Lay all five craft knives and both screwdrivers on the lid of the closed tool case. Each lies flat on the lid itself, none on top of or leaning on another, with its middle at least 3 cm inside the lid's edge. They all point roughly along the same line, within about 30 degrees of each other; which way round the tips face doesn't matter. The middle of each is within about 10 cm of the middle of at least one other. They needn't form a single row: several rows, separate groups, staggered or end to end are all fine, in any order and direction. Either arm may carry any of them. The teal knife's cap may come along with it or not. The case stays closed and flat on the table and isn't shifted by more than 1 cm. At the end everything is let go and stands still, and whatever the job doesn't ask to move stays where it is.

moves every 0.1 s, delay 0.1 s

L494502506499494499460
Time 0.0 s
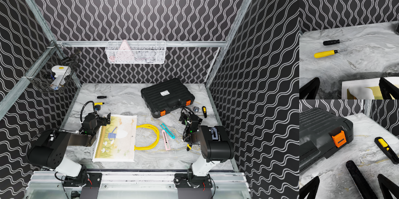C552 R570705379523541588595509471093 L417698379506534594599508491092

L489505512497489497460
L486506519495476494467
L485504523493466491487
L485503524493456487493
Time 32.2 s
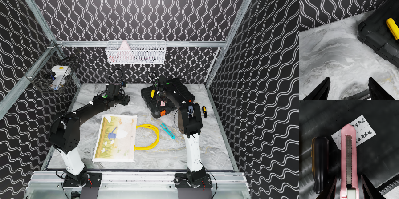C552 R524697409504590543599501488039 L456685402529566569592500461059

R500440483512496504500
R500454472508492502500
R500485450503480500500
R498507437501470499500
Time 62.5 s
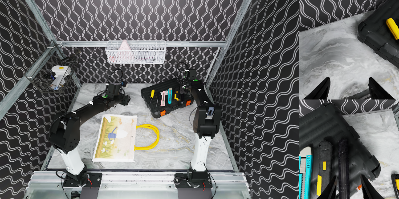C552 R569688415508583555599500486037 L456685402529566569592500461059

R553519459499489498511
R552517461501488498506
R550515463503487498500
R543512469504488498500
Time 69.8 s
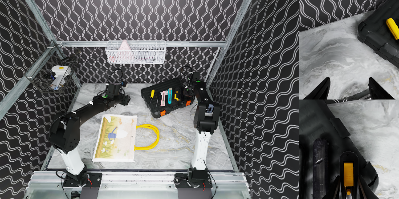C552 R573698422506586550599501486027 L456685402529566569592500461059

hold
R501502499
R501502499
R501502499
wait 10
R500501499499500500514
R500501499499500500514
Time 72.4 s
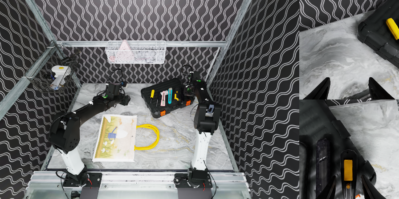C552 R573691420507584553599500487040 L456685402529566569592500461059

R494459462501501500500
R493473451495501500500
R493480453495501500520
R494479463497500500520
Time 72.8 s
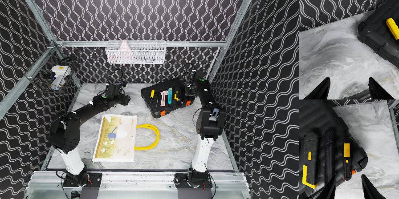C552 R572685409507587549599500487049 L456685402529566569592500461059

R495480477501500500511
R496481488
R497483493504501500500
R497482495504501500500
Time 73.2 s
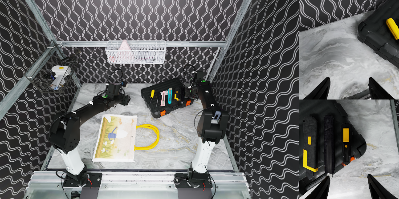C552 R572684404507588546599499487059 L456685402529566569592500461059

R497482496504501500500
R497481496504501500500
R498482497504501500500
R499487498503501500500
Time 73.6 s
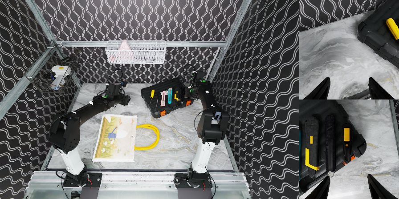C552 R571681403507587548599500487059 L456685402529566569592500461059

R500495499
R500502500
R500505500
R500504500
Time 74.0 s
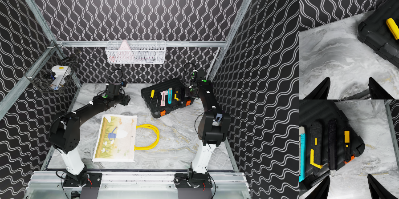C552 R571678403507586550599500486059 L456685402529566569592500461059

R500504501
R500503501
R500503501
R500503501
R500503501
R500502501
R500502501
R500502501
R500502501
R500502501
R500502501
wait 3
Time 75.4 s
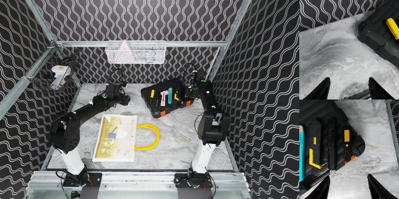C552 R571679403507587549599500486059 L456685402529566569592500461059

hold
hold
hold
hold
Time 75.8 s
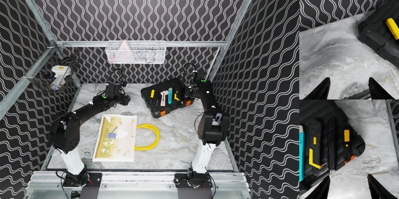C552 R571679403507587549599500486059 L456685402529566569592500461059

hold
hold
hold
hold
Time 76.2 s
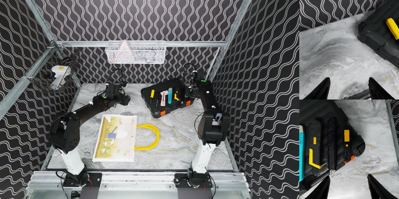C552 R571679403507587549599500486059 L456685402529566569592500461059

hold
hold
hold
hold
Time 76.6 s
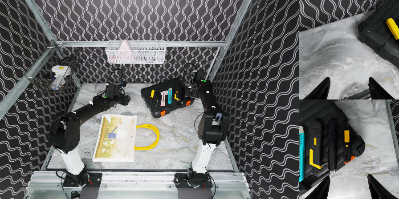C552 R571679403507587549599500486059 L456685402529566569592500461059

done
